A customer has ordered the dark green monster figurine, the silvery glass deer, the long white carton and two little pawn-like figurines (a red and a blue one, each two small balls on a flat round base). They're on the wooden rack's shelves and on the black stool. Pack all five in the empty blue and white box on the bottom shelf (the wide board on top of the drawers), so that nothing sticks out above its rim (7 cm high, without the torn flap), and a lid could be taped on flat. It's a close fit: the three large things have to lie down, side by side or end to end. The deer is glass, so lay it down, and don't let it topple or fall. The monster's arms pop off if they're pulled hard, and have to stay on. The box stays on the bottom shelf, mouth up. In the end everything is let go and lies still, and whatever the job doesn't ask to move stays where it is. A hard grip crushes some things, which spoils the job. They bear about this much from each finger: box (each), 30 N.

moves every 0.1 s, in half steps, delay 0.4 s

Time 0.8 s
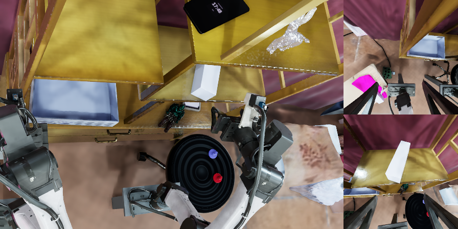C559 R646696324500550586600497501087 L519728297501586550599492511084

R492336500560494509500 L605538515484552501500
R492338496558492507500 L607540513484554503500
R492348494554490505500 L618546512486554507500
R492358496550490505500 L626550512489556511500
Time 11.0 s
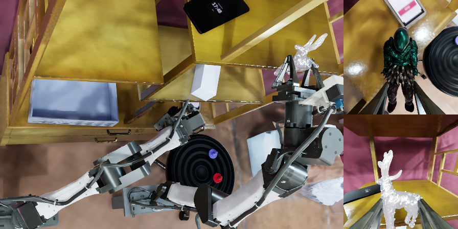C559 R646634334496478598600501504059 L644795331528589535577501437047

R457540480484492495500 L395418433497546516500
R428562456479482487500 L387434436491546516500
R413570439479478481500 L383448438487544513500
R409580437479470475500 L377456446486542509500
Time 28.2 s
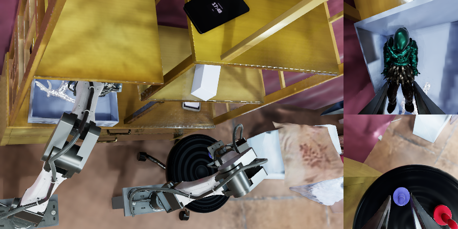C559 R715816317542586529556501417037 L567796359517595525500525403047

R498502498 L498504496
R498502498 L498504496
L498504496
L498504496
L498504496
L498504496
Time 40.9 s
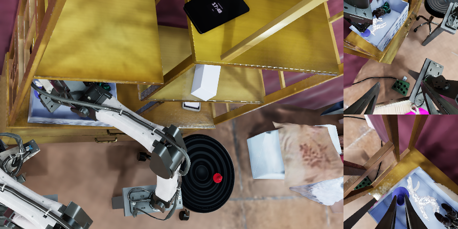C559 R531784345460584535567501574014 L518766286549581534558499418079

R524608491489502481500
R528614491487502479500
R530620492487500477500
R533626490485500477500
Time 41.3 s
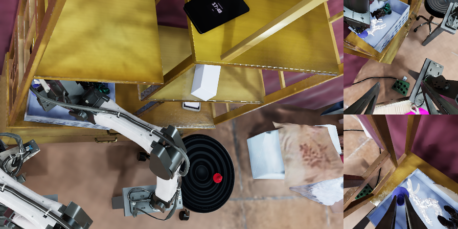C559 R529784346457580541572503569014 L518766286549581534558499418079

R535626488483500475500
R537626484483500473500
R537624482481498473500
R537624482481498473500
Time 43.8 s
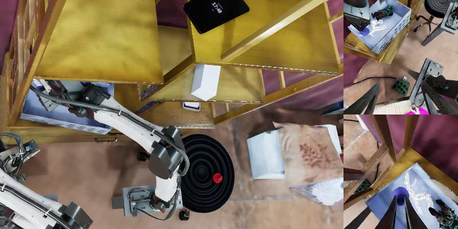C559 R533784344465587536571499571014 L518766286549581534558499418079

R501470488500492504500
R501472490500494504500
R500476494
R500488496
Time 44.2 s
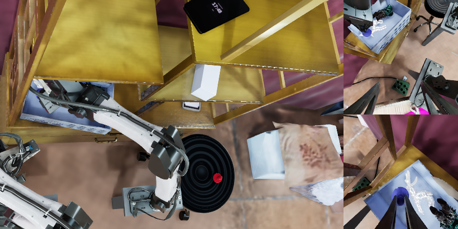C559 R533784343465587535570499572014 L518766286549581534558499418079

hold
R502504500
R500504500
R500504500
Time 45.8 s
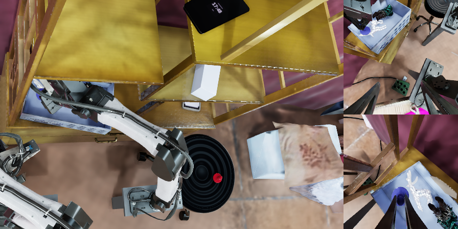C559 R533780342462586534568500574014 L518766286549581534558499418079

R496576500496498494500
R494568504496500494500
R492560508
R492558510
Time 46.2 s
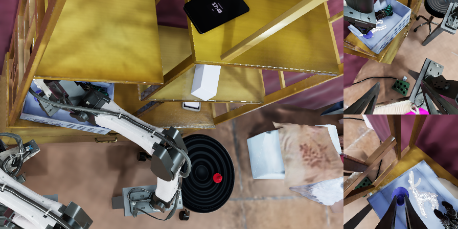C559 R532787342461585535567501574014 L518766286549581534558499418079

R489554511
R485536519500500502500
R479518527502500504500
R485516527
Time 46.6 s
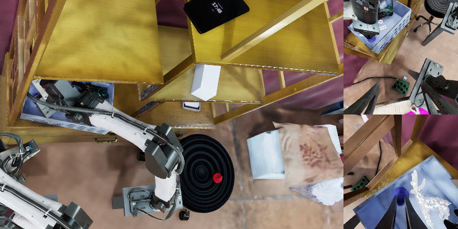C559 R531794342462586534567500574014 L518766286549581534558499418079

R489514527502500502500
R495518522
R499522518500498500500
R499520516
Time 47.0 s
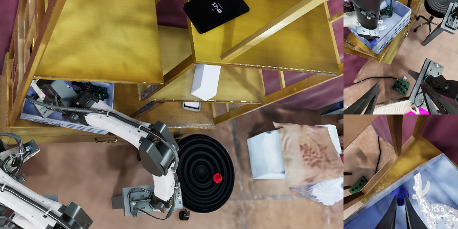C559 R530798343463586534567500574014 L518766286549581534558499418079

R501520516
R501520516
R501520516
R501522516
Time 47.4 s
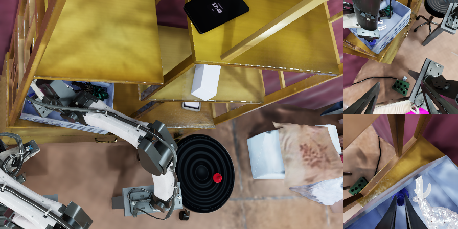C559 R529798343462586533566500575014 L518766286549581534558499418079

R501522516
R503518514
R501508512
R501508510
R502508508
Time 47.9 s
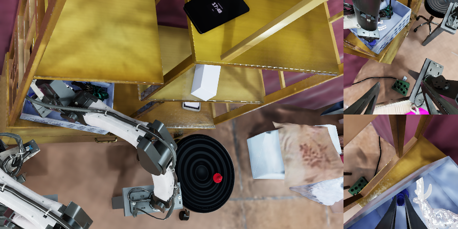C559 R529800344462586533566500575014 L518766286549581534558499418079

R502508504
R502508504
R502508502
R504508502
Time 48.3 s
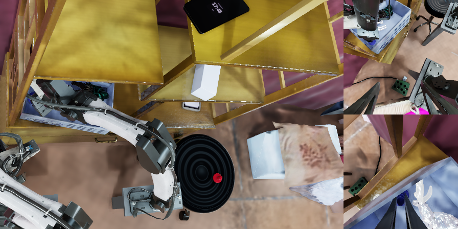C559 R529800344461586532566501575014 L518766286549581534558499418079

R504508502
R498494508502502500500
R493478516504502502500
R497480518
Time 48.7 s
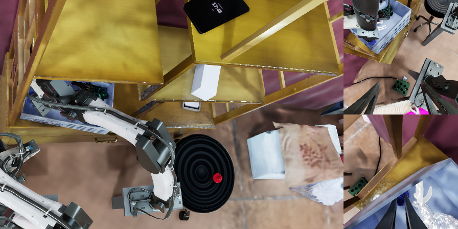C559 R528800345461586533566501575014 L518766286549581534558499418079

R499482518
R506494506502500500500
R510504497500500498500
R510504493498500498514
R510504493498500498513
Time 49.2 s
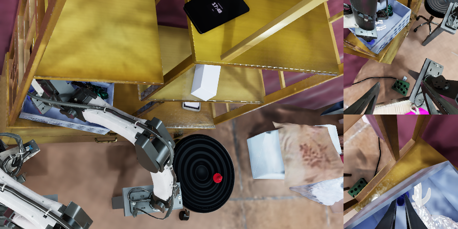C559 R528800347461586533566501575014 L518766286549581534558499418079

R508502490498500498508
R508502490
R508500490
R508500492
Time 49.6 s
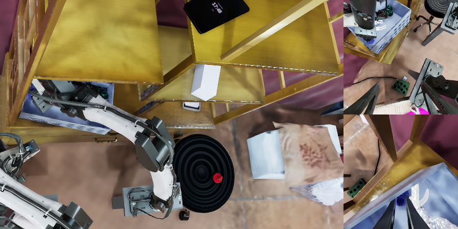C559 R529800347461586533566501575026 L518766286549581534558499418079

R506498492
R504492494
R500472496
R498452498504500504500
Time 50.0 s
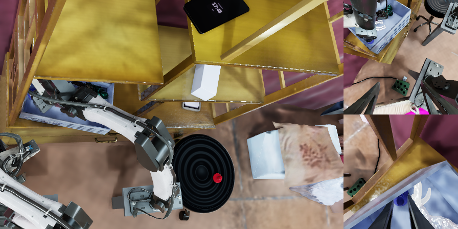C559 R529801347462586533566501575026 L518766286549581534558499418079

R496430500506500506500
R494408502506500506500
R494378500508500508500
R490350503511500515500
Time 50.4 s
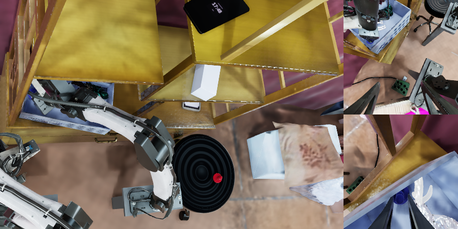C559 R531803346464588531566501575026 L518766286549581534558499418079

R515352485511496511500
R544368464510492503500
R579390438508484496500
R606416421508478490500
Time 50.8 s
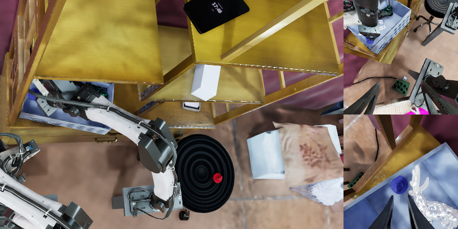C559 R534796344467590529566500575026 L518766286549581534558499418079

R621428414508474490500
R622430416510472493500
R624432422514476497506
R626436426516478501506
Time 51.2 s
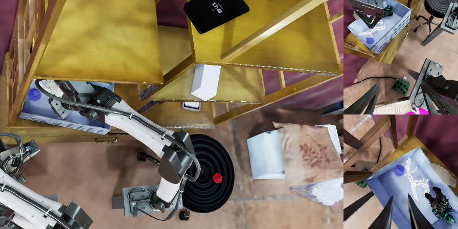C559 R546780335468590528562498578026 L518766286549581534558499418079

R632444435518484505505
R635448443518490507500
R640458455519506511500
R642466465519516515500
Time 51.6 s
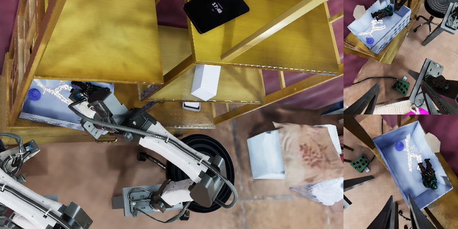C559 R568771321469591529553491585031 L518766286549581534558499418079

R639480479517532515500
R633490489515544515500
R616504496511552513505
R608512500507556510505
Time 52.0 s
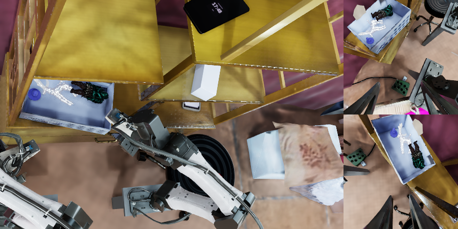C559 R594763313466585540557485581032 L518766286549581534558499418079

R600516501503558510500
R598520501499562510500
R594522499499564510500
R590522499499564510500
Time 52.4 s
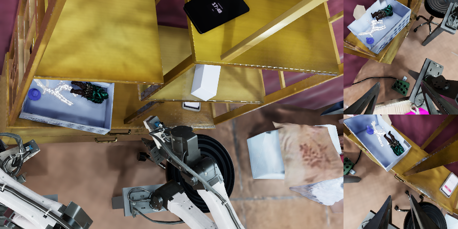C559 R616762313474578557579483559037 L518766286549581534558499418079

R592530497496564508500 L515520515494498508495
R592536497494566508500 L529540529489498515495
R594538495494566506505 L550558541485490515490
R594538493494566506505 L560566543481480511490
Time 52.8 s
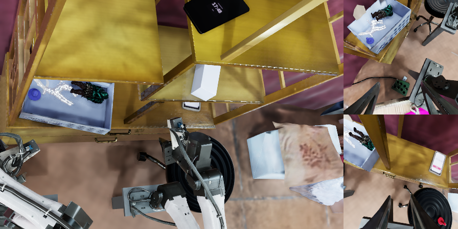C559 R633766313494578563595486527037 L518766286549581534558499418079

R599542487492566506500 L568568544484468505490
R601544483490566505500 L570566542486458501490
R601546477490566507500 L572560538490450493490
R602548471492566508500 L572558538495444488490
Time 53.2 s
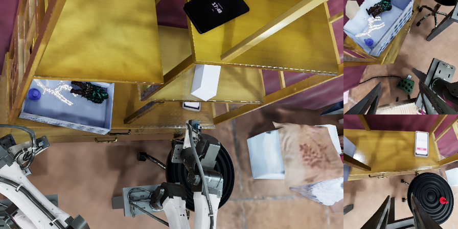C559 R649773312514581558599489491041 L524774293539586532553507416067

R604548461494566508500 L574554538499440480490
R604550455496566508500 L576550536503438474490
R605550447497564510500 L572542538504440468490
R603552441499564510500 L564538539504442466490
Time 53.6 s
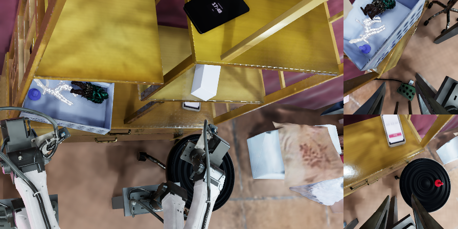C559 R667781309530585544589491455041 L537784303533586539562512423052

R601552435506564508500 L548530537502448468490
R602552431510562507500 L535528528499454474490
R595546435512554505500 L513520515497466484490
R589540444514546505500 L500514506494478492490
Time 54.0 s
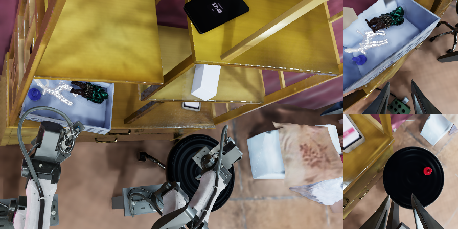C559 R686791301540588527566493425041 L552790312535576555578509438037

R571542476514528503500 L494508504496486498490
R564544503512514499500 L496504504498492500490
R541524516510504499500 L498504504500494502492
R519508513506502500500 L500502504500496502494
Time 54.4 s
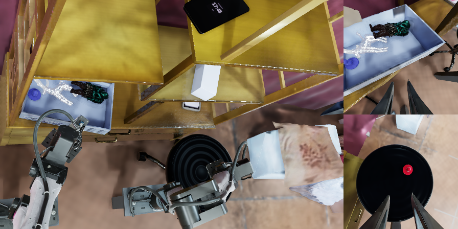C559 R704799288547587515537496407041 L557793315534572561587500451021

R515488511506502496500 L500502502502498502495
R515484511506502494500 L500500502502500500495
R515484511506502496500
R515486511506502496500
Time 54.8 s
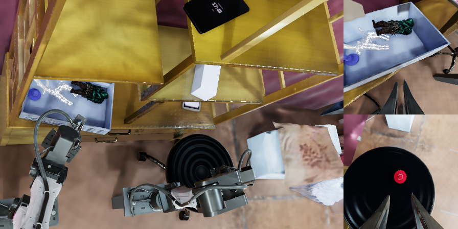C559 R709807287546588514532498405041 L556793315532572561589499454007

R515486511506502496500
R514486509504500496500
R510490507 L500500500500500500505
R506496504
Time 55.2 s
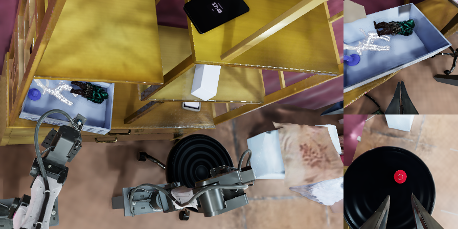C559 R710806287547587514531499405041 L556793315532572562589500455000

hold
hold
hold
hold
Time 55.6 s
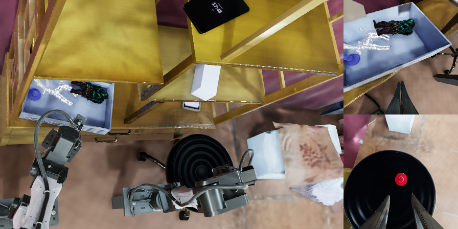C559 R711805288548586516531500405041 L556793315532572562589500455000

R526508507500500496500 L511492517502500500500
R553518515502502492500 L522482533506500498500
R549532513 L528484539506500498500
R532542506 L530480546508498496500
R520546503498500504495 L528480541506498496500
R520544503498500504495 L524482535504496498500
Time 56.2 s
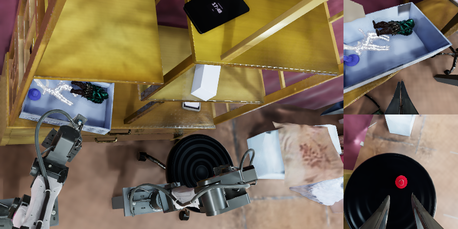C559 R717806290551584517531501405041 L557795316532573561589500454000

R500538496498500506500 L524478533506496498500
R479532489498500508500 L524474533506496496500
R477520489498500506500 L522474533506496496500
R477518489498500508500 L522474533506496496500
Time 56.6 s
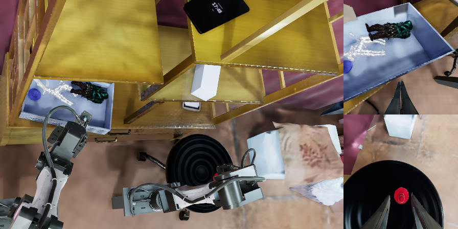C559 R722813292551584517531501405037 L561796319533572561588500453000

R475520487496500508500 L524472535508496496500
R475520487496502508500 L524470535508496496500
R475520487496502508495 L524470537508496496500
R475520487496502508495 L526468537510496497500
